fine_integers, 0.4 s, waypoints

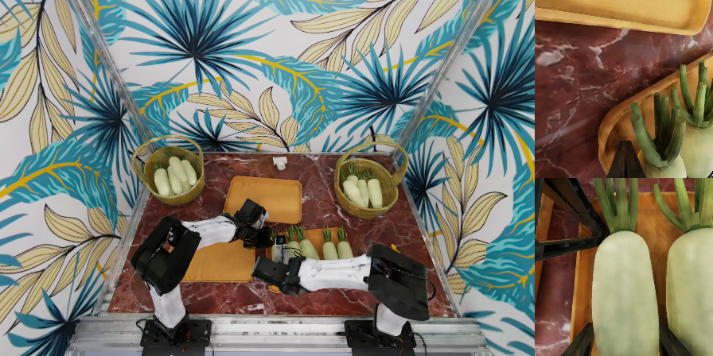R 191 -11 24, 52 6 -85, 9 -100 -1, 55. L 278 22 18, 7 -58 -81, -14 -81 57, 0. Camera -100 37 889, 62 0 -79, 0 -100 1
19129,-1143,2420,-29889,-1281,-8360,5527,27759,2247,1805,25143,-1451,1403,0

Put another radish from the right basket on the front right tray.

18009,-2334,5248,-30493,-1514,-7937,5373,26801,3675,141,25883,-1156,907,0
